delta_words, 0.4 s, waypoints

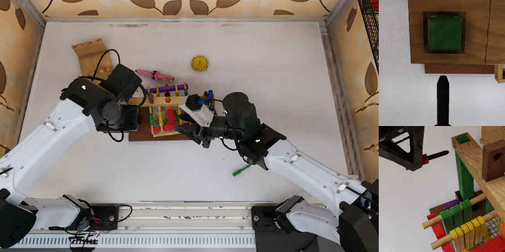R -25 663 239, -90 37 23, 30 15 94, 35. L -184 694 245, 0 99 15, 100 0 3, 12. Camera 856, 0 94 33, 100 0 0

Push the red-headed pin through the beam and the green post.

R right 0 tipaway 0 close 1 L up 2 tipaway 1 cw 1 close 12
